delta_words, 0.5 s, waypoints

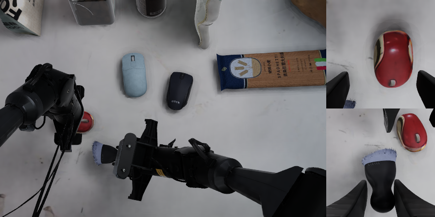R -89 920 189, -69 69 22, 20 -10 97, 28. L -197 933 268, 0 100 -2, -1 2 100, 78. Camera 987, 0 95 31, 100 0 0

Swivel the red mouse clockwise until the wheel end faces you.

R tipaway 0 close 28 L left 5 down 2 away 10 ccw 1 open 1
